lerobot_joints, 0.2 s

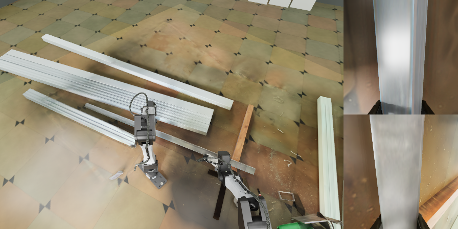R joints 50 114 68 -1 15 -70, 357 56 43, 62 34 -71, 66 27 70, 36. L joints 48 97 57 -46 -9 -62, 180 539 25, -7 16 -98, 94 35 -1, 43. Camera -164 -40 1095, 41 42 -81, 72 -70 0
{"right_j1.pos": 49.9, "right_j2.pos": 114.3, "right_j3.pos": 67.8, "right_j4.pos": -0.6, "right_j5.pos": 14.9, "right_j6.pos": -70.1, "right_grip.pos": 38, "left_j1.pos": 48.1, "left_j2.pos": 97.1, "left_j3.pos": 57.4, "left_j4.pos": -45.8, "left_j5.pos": -8.8, "left_j6.pos": -62.0, "left_grip.pos": 46}

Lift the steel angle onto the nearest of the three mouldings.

{"right_j1.pos": 49.5, "right_j2.pos": 114.8, "right_j3.pos": 68.1, "right_j4.pos": -1.2, "right_j5.pos": 15.0, "right_j6.pos": -69.9, "right_grip.pos": 0, "left_j1.pos": 48.0, "left_j2.pos": 97.6, "left_j3.pos": 57.2, "left_j4.pos": -45.2, "left_j5.pos": -8.8, "left_j6.pos": -62.2, "left_grip.pos": 0}
